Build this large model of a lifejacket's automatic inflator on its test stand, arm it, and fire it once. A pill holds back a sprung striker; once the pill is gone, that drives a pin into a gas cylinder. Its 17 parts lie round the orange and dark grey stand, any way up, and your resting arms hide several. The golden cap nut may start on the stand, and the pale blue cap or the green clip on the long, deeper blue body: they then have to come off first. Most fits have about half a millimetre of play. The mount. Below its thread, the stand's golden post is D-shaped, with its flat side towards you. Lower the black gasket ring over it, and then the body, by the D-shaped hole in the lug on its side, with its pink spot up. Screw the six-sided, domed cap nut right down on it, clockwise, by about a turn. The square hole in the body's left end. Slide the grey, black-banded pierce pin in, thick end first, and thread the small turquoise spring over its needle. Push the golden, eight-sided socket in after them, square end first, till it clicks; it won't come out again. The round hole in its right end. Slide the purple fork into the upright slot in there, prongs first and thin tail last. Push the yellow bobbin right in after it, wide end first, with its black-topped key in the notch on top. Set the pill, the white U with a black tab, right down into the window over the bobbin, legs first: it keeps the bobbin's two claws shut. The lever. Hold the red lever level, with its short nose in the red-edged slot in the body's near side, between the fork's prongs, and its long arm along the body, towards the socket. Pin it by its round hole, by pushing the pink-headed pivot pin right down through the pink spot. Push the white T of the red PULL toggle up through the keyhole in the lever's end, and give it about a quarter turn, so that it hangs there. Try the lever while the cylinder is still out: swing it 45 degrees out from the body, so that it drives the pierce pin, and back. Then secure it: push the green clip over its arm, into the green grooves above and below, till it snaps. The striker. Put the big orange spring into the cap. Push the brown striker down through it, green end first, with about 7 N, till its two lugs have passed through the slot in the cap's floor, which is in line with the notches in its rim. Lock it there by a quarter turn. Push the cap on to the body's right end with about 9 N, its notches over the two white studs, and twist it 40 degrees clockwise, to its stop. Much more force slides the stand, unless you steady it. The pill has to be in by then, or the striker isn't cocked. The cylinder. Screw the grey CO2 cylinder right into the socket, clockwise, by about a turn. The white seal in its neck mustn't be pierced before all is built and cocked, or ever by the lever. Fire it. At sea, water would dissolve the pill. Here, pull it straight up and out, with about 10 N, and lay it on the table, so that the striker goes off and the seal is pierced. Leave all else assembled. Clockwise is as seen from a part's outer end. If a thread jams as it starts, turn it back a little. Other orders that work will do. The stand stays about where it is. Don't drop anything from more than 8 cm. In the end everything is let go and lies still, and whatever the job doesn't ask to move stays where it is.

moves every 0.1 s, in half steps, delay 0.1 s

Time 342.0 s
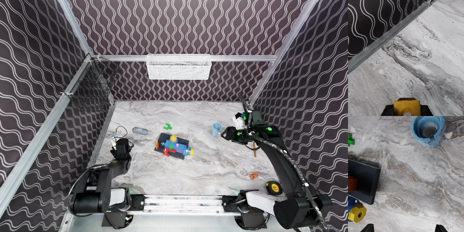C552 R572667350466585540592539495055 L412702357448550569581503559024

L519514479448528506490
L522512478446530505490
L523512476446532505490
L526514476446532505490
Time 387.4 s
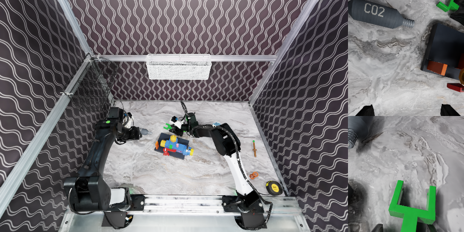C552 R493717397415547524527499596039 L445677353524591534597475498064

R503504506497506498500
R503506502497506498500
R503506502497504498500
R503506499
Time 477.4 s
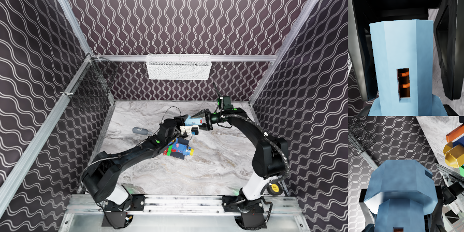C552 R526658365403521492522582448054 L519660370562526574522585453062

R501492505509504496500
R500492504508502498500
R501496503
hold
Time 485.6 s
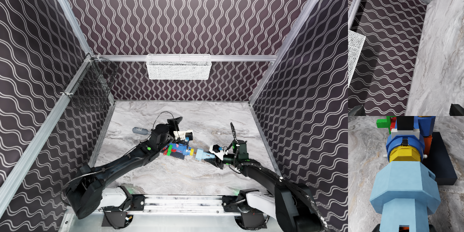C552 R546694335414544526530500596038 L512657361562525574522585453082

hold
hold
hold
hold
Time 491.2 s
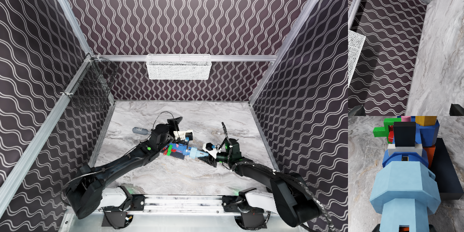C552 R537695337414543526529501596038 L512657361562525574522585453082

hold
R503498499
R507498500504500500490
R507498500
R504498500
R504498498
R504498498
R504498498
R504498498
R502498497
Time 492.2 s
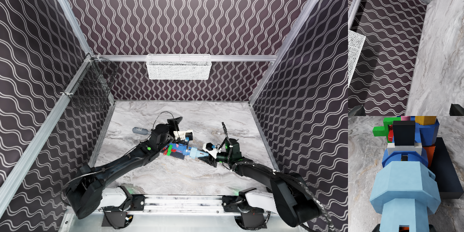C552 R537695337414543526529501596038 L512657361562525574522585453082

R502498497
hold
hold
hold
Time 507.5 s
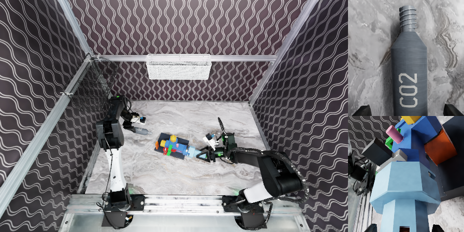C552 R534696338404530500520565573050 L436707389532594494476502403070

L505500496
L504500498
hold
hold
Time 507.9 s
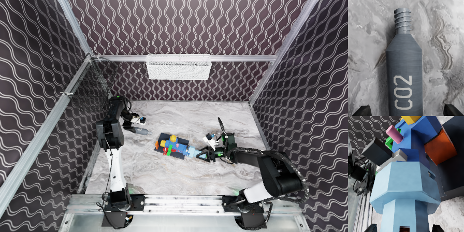C552 R534696338404530500520565573050 L436707388533594493476501403070

L503496502
L502496504
L502496504
L502496504
L501496503
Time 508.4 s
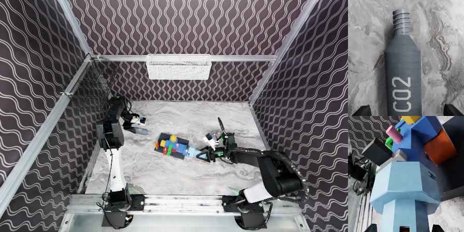C552 R534696338404530500520565573050 L437707388533594492476501403070

L501496503
L501496503
L501496503
L501496503
L501498503
L507516504
L513530505
L515534506
L516530509
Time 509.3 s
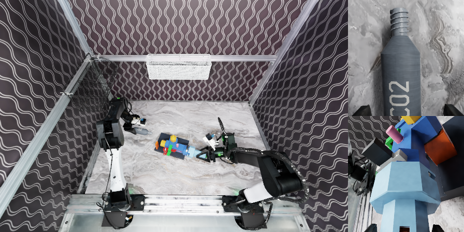C552 R534696338404530500520565573050 L437711387534594492476500403070

L515526511
L514526508
L511522509
L508514510
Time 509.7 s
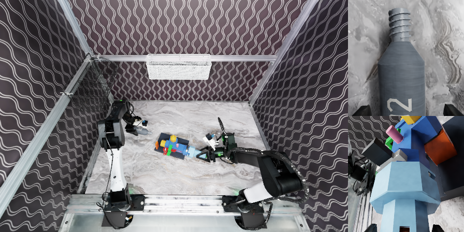C552 R534696338404530500520565573050 L439715387533594492476500403070

L507514509
L508516507
L510520503
L511518502
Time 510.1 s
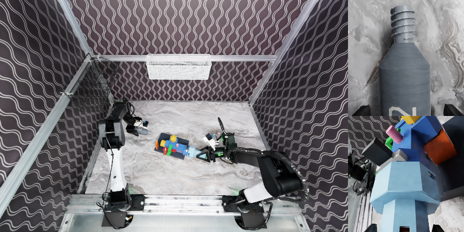C552 R534696338404530500520565573050 L439717387533594493476501403070

L510514503
L507508504
L504504505
L502504504
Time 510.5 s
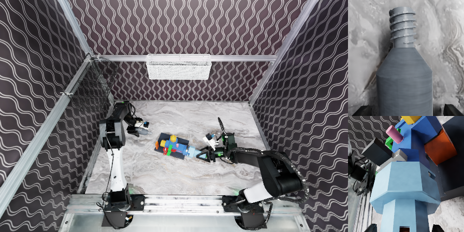C552 R534696338404530500520565573050 L440718388533594493476502403070

L503504502
L503504502
L503504502
L504504500
hold
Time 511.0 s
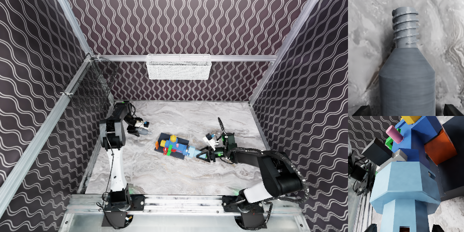C552 R534696338404530500520565573050 L441718388533594494477502403070

hold
hold
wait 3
L498502499500502500460
L498502499500502500460
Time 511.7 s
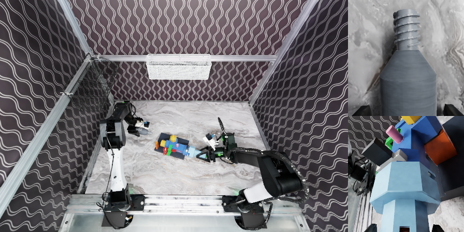C552 R534696338404530500520565573050 L441718388533594494477502403051

L498502499500502500460
L498502499499502502460
L498502499499502502460
L498502499499502502460
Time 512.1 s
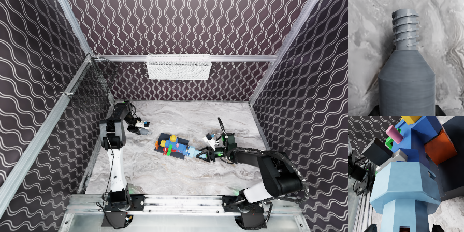C552 R534696338404530500520565573050 L441718388533594494477502403043

hold
L502464492
L506426485
L523392458500504500490
L537366436502508501490
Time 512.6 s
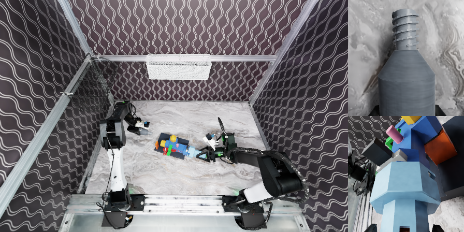C552 R534696338404530500520565573050 L442716386533594491476499403044

L554358409504510500490
L563366393504512500490
L554408400502510501490
L541444422
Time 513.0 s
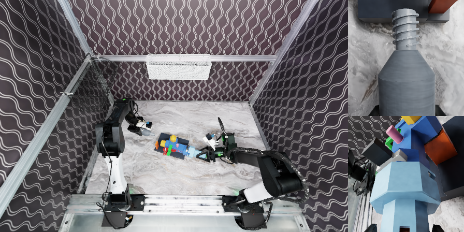C552 R534696338404530500520565573050 L451697372532594490468501405044

L528470445500500500490
L520478458
L515474474504498500490
L514476488510498499490
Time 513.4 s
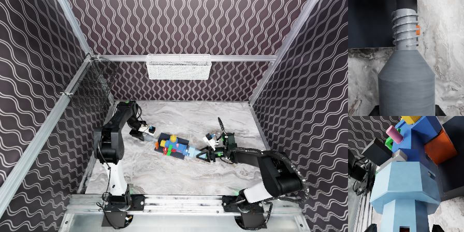C552 R534696338404530500520565573050 L455697363532594485466497406044

L513482494510498499490
L512490495510498499490
L513492498510496499490
L513492501510496499490
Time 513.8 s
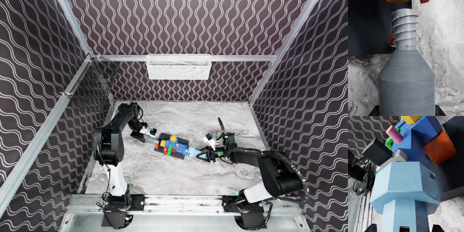C552 R534696338404530500520565573050 L457698361532594485465497406044

L513488501510496499490
L511484504512496500490
L507480504510496499490
L504476505510496499490
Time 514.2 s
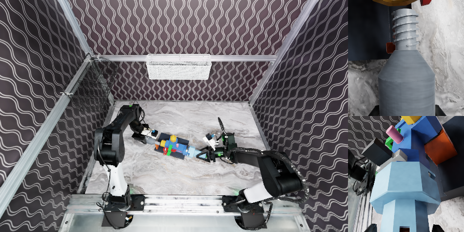C552 R534696338404530500520565573050 L458700361531594485465497406044

L501476505510496499490
L501476505510496499490
L502476504510496499490
L502478504508498498490
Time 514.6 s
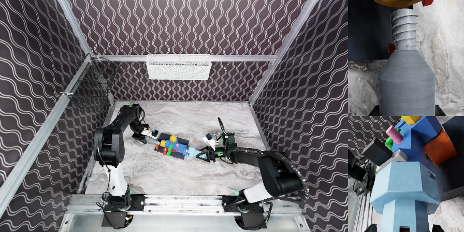C552 R534696338404530500520565573050 L458699361531594487466498406044

L502486501
hold
hold
hold
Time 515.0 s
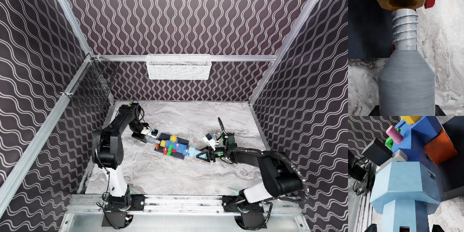C552 R534696338404530500520565573050 L459697361532594490467501406044

L506506501
L512508500
L512508500498498499490
L510506499
L504504500
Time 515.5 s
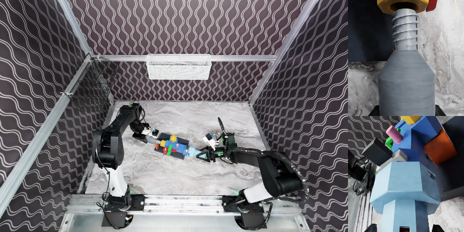C552 R534696338404530500520565573050 L460697361533594490467501406044

L502504501
L502504501
L500504500
L500504500
L500504500
L500504500
L500504500
L501504498
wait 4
L505504499501500498490
L510504499
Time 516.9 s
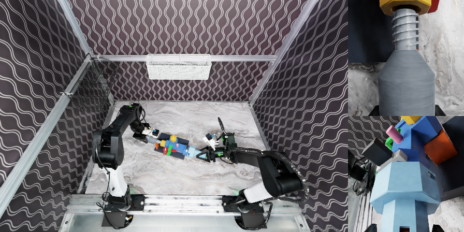C552 R534696338404530500520565573050 L460698361533594490467501405043

L513502498
L516498500
L515496497
L516496496
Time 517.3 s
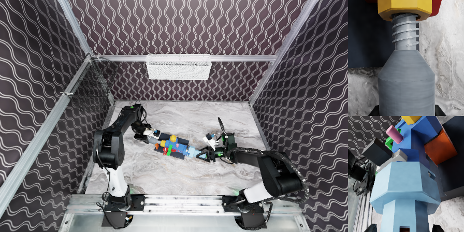C552 R534696338404530500520565573050 L462699361533594490467501406043

L500500500
hold
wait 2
L506498497
L510496494
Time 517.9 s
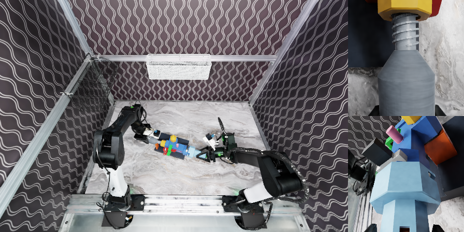C552 R534696338404530500520565573050 L462699361533594490468501405043

L514494492
L518492492
L524492491
L524492491
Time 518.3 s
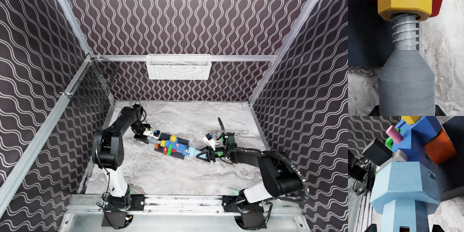C552 R534696338404530500520565573050 L462699361533594491469501405043

L523492493
L500500500500500500490
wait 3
L497498501
L492496502
L492496502
L489496503
L488494505499504497490
L488494505
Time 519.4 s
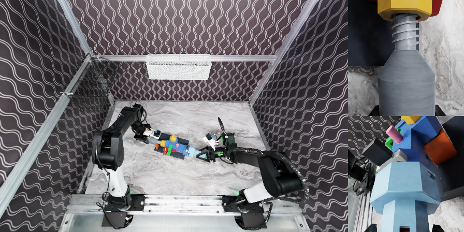C552 R534696338404530500520565573050 L462698360533594491468502405043

L489494503
L491494504
L492494502
L491494504
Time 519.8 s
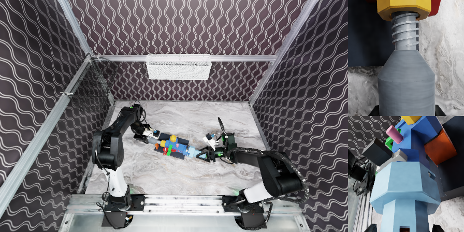C552 R534696338404530500520565573050 L461698361534594491468502405043

L491494504
L492494502
L494496499
L497498498
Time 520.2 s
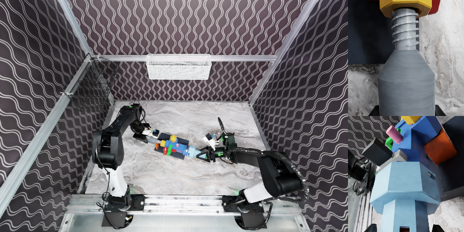C552 R534696338404530500520565573050 L460698361534594490467502405043

hold
hold
hold
hold
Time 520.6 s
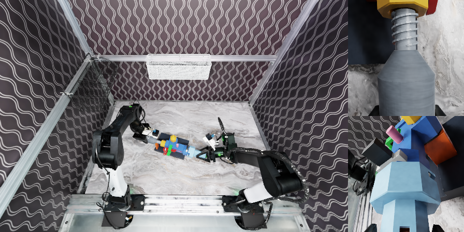C552 R534696338404530500520565573050 L460697361534594490467501406043

hold
L503502502
L511502502502500504490
L512504503
L512504503
L515504502
L521502500
L523502497
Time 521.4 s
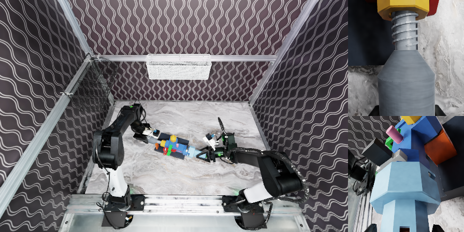C552 R534696338404530500520565573050 L461698361533594490467501406043

L525502494500500500490
L519500495
L512500495
L508500498
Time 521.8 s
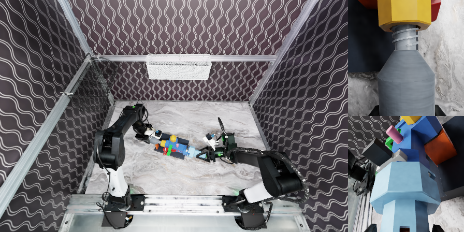C552 R534696338404530500520565573050 L463698360532594489466501406043

L508500498
L508500498
L508500498
L506500497
L505500499
